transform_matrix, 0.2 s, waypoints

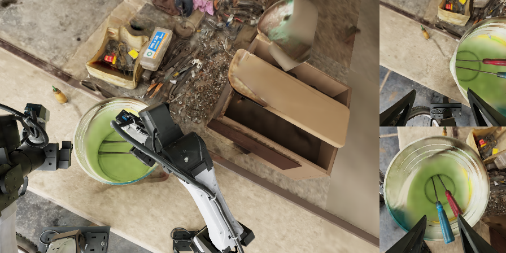R 302 25 305, 27 37 -89, 84 -54 3, 54. L 275 257 307, 48 -2 -88, -1 -100 2, 92. Camera 144 20 908, 33 -21 -92, 1 -98 22
right matrix: 0.467 0.841 0.274 0.302 0.754 -0.540 0.374 0.025 0.462 0.032 -0.886 0.305; gripper: 0.054
left matrix: 0.878 -0.008 0.478 0.275 0.002 -1.000 -0.020 0.257 0.478 0.019 -0.878 0.307; gripper: 0.092

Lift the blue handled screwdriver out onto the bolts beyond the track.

right matrix: 0.338 0.915 0.221 0.300 0.825 -0.401 0.398 0.044 0.452 0.048 -0.891 0.302; gripper: 0.053
